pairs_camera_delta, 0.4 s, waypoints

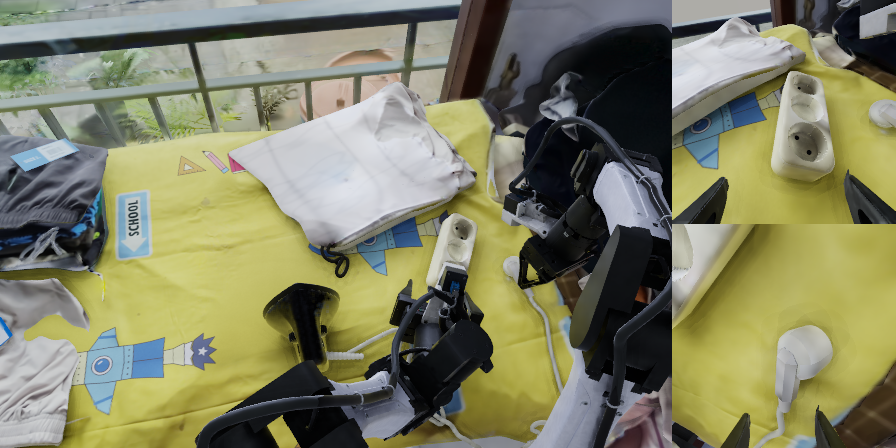R 316 85 888, -22 60 77, 83 -30 47, 42. L 159 109 873, 19 -58 79, 97 23 -7, 82. Camera 854, 0 -51 -86

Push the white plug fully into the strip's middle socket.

R: position x=-1 y=-21 z=-16 rotation rx=+3.5 ry=+0.9 rz=+0.1 grip=+1 | L: position x=+11 y=-16 z=-95 rotation rx=+0.0 ry=+7.7 rz=+5.3 grip=+1
